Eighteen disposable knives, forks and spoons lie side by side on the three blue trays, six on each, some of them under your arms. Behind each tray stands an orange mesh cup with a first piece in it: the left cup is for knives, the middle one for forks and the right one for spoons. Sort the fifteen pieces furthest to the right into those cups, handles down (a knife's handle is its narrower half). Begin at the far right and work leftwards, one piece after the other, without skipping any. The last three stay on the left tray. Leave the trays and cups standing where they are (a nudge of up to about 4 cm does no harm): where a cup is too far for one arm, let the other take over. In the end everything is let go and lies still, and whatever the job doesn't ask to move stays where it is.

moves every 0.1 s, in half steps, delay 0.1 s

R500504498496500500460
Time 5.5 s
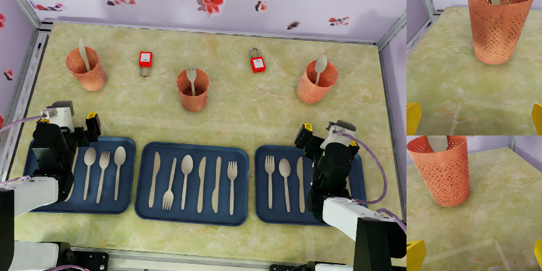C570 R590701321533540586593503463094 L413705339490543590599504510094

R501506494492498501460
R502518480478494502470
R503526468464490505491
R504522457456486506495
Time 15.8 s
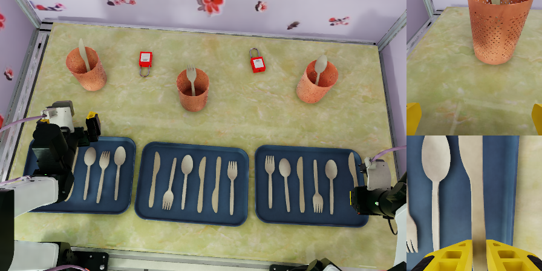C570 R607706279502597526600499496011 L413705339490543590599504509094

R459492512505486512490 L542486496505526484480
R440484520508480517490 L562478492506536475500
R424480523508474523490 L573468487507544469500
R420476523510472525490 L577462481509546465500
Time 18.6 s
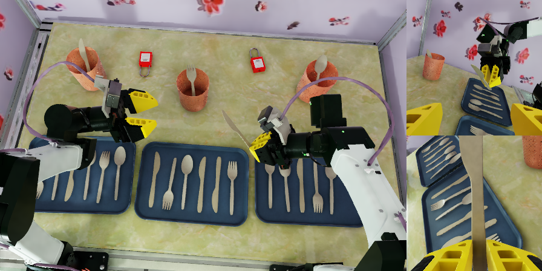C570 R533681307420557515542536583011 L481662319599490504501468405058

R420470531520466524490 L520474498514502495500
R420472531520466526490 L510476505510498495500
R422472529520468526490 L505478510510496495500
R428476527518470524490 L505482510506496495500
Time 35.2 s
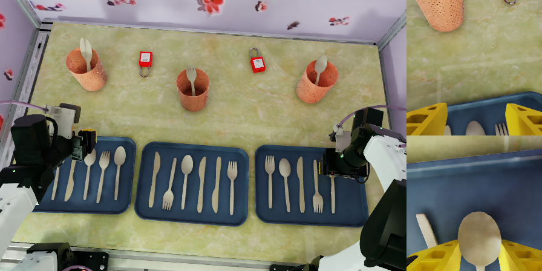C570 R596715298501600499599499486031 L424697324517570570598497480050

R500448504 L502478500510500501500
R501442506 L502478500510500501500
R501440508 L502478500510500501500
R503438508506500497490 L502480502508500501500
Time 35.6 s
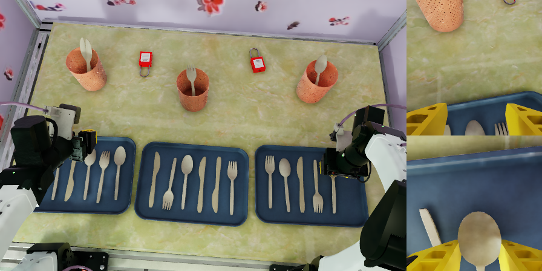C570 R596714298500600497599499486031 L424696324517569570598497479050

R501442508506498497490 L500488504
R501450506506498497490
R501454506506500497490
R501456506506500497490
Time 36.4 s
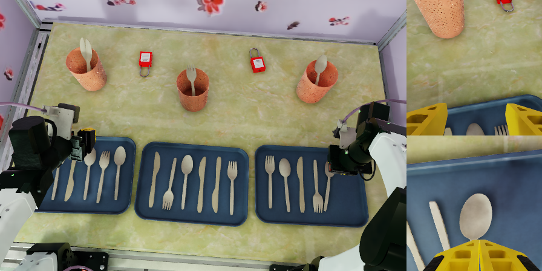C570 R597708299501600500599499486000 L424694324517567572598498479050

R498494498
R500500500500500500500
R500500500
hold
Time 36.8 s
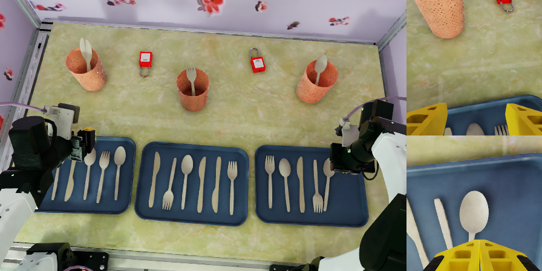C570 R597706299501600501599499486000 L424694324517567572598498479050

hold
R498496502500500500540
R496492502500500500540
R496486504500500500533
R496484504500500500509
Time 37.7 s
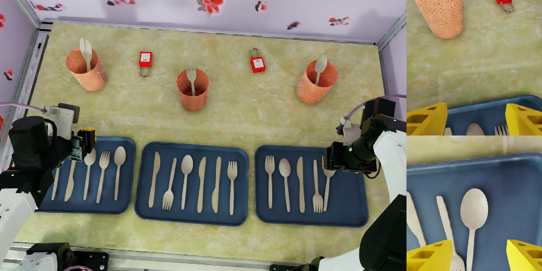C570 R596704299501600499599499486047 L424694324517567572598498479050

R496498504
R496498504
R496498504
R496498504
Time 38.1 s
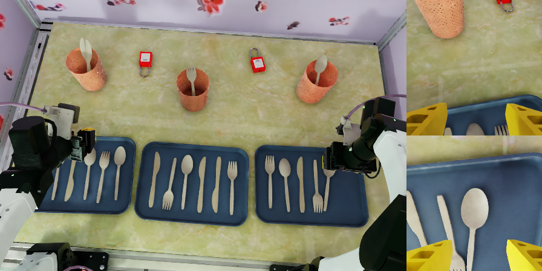C570 R596704299501600499599499487047 L424694324517567572598498479050

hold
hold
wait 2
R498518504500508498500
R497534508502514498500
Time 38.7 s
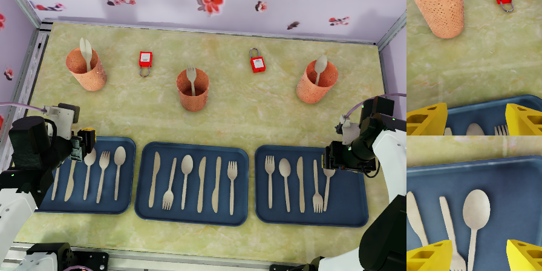C570 R596704300501600500599499487047 L424694324517567572598498479050

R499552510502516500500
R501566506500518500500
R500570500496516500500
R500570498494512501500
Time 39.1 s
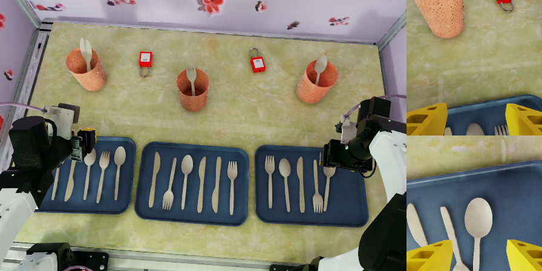C570 R595706301502600502598498480047 L424694324517567572598498479050

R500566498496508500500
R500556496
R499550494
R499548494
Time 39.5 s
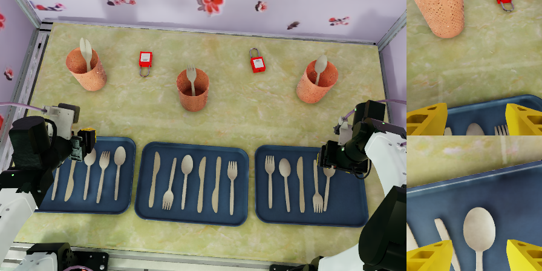C570 R595710302502600503597498476047 L424694324517567572598498479050

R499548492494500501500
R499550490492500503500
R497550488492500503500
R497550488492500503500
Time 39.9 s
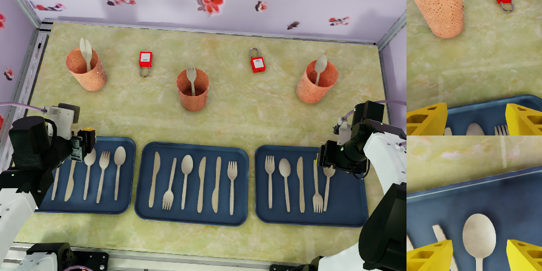C570 R596712302503600504597498476047 L424694324517567572598498479050

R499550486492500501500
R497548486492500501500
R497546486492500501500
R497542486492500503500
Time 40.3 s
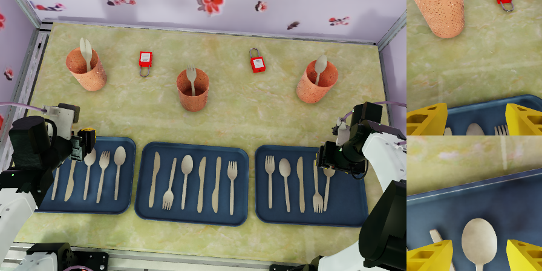C570 R596714302503600503597498476047 L424694324517567572598498479050

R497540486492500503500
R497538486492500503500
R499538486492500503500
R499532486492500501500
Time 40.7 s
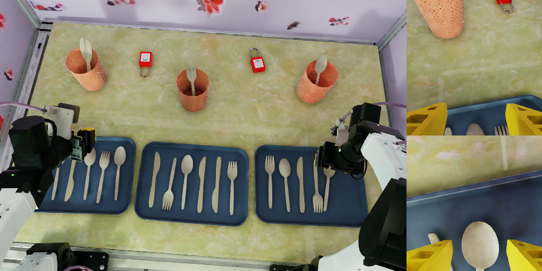C570 R595716302502600502597498476047 L424694324517567572598498479050

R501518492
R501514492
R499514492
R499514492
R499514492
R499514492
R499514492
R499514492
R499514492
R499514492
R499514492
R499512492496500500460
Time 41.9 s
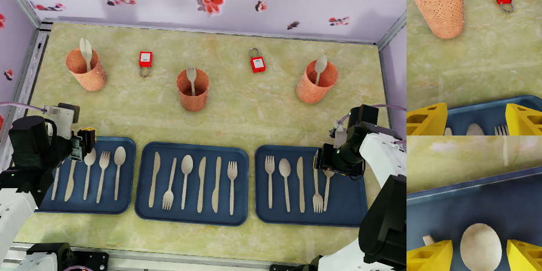C570 R595717301502600501597499476047 L424694324517567572598498479050

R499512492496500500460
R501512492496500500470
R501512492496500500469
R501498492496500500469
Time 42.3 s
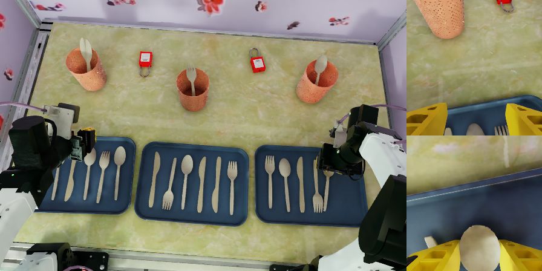C570 R595717302501600502597499476031 L424694324517567572598498479050

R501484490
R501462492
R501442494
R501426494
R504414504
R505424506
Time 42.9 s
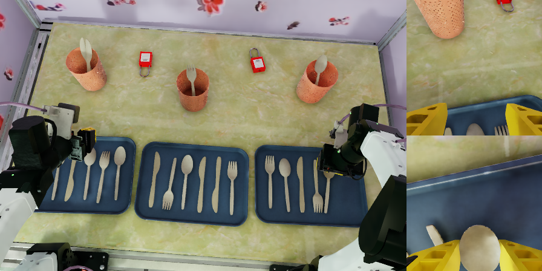C570 R595715300500600498597499476031 L424694324517567572598498479050

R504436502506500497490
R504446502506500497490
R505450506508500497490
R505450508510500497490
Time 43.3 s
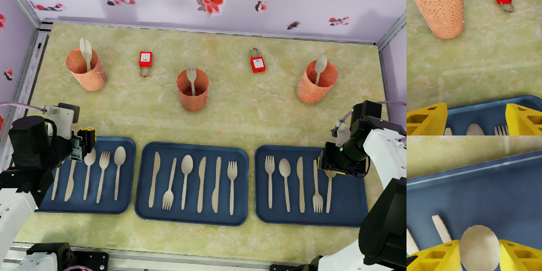C570 R594712300500600496597499476031 L424694324517567572598498479050

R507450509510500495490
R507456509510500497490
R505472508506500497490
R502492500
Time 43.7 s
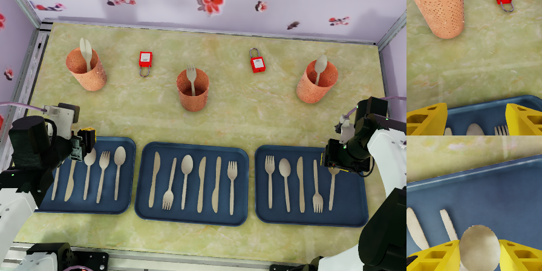C570 R595706301501600501597499476031 L424694324517567572598498479050

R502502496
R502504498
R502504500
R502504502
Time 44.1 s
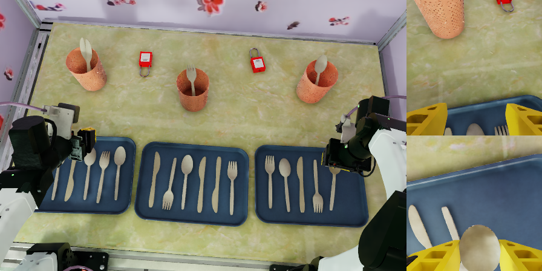C570 R595705301501600500597499476031 L424694324517567572598498479050

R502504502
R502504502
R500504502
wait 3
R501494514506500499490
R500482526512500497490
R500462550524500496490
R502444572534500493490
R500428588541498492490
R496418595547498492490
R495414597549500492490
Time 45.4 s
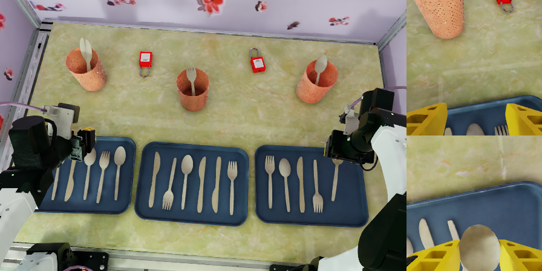C570 R596700308504599510597498476031 L424694324517567572598498479050

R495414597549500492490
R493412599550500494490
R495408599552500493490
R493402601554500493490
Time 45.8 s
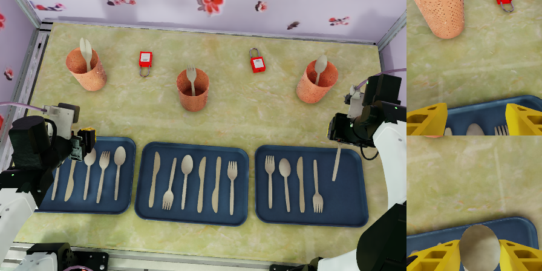C570 R596691319509596528597498477031 L424694324517567572598498479050

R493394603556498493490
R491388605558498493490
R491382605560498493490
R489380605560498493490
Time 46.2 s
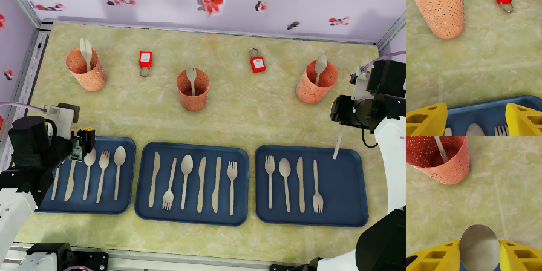C570 R596681330512588545597498477031 L424694324517567572598498479050

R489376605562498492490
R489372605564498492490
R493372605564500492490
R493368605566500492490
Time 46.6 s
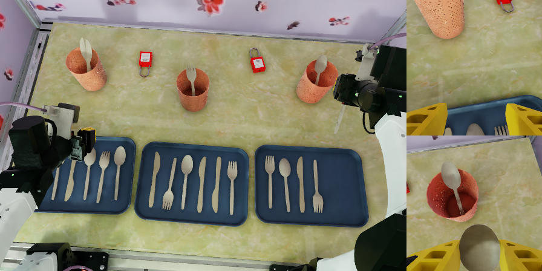C570 R596669341515576563597500478031 L424694324517567572598498479050

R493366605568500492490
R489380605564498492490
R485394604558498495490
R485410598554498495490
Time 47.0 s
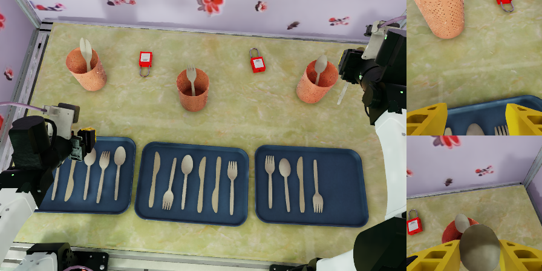C570 R595655353517558579598501478031 L424694324517567572598498479050

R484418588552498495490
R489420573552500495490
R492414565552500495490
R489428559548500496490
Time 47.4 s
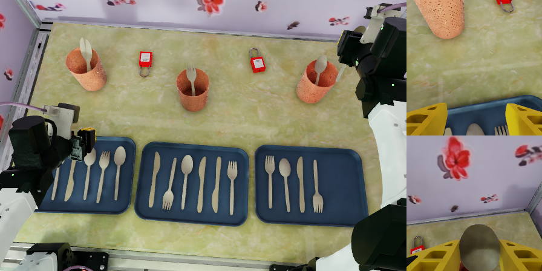C570 R594649362518544588598502479031 L424694324517567572598498479050

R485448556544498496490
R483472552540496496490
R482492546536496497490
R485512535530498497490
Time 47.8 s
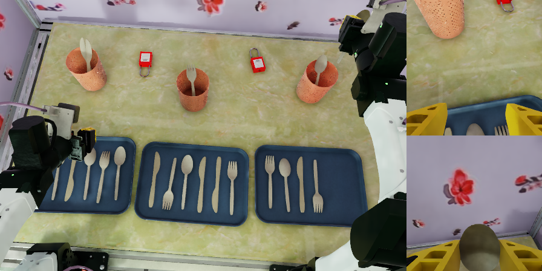C570 R594644367519530594598503480031 L424694324517567572598498479050

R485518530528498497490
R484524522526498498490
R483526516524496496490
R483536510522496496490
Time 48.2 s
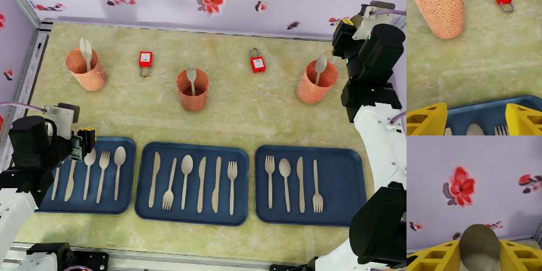C570 R593650369519525595598503480031 L424694324517567572598498479050

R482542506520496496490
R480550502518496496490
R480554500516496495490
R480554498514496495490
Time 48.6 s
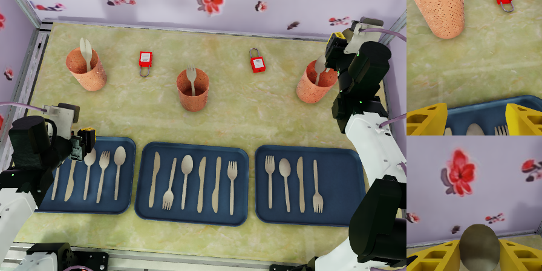C570 R593661368519523595598503480031 L424694324517567572598498479050

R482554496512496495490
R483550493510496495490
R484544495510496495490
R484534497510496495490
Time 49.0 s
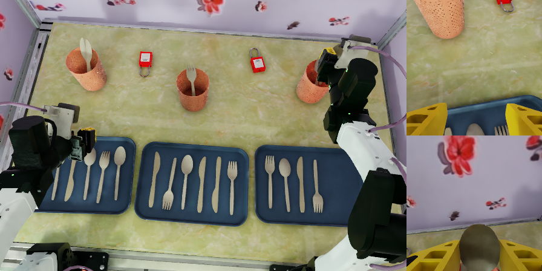C570 R592672365518526595598503480031 L424694324517567572598498479050

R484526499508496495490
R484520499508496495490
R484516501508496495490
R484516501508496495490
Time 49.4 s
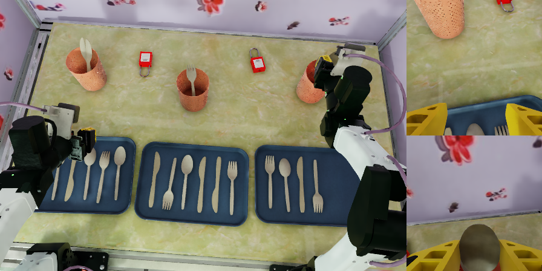C570 R591678364518527594598503480031 L424694324517567572598498479050

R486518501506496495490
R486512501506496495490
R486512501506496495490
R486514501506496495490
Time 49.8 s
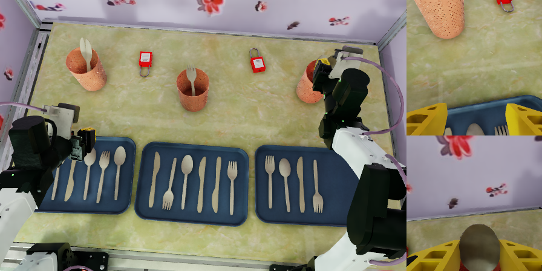C570 R591680363518529594598502481031 L424694324517567572598498479050

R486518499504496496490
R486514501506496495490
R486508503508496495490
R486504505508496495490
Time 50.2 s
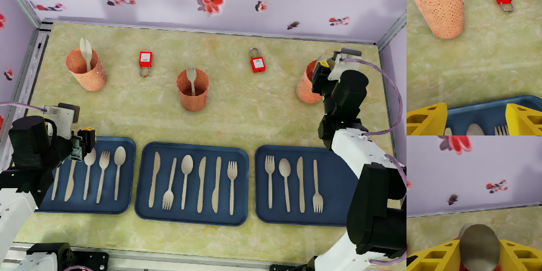C570 R591682362518530594598502481031 L424694324517567572598498479050

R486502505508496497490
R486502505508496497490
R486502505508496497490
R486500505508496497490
